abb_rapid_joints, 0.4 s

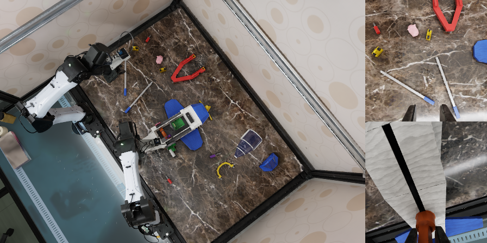R joints 69 106 88 -71 1 90, 129 14 127, 0 0 -100, -38 -93 0, 19. L joints 7 66 74 -65 6 10, 278 322 263, 53 -5 -85, -9 -100 0, 24. Camera 262 -157 1346, 9 12 -99, 81 -59 0
T_ROB_R: MoveAbsJ [69.2,105.7,87.6,-70.8,0.8,89.8], vmax, fine, tool0;
T_ROB_R: g_MoveTo 18.6;
T_ROB_L: MoveAbsJ [7.0,66.5,73.6,-65.2,6.3,9.9], vmax, fine, tool0;
T_ROB_L: g_MoveTo 23.9;

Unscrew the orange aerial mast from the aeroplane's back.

T_ROB_R: g_MoveTo 3.1;
T_ROB_L: g_MoveTo 23.4;
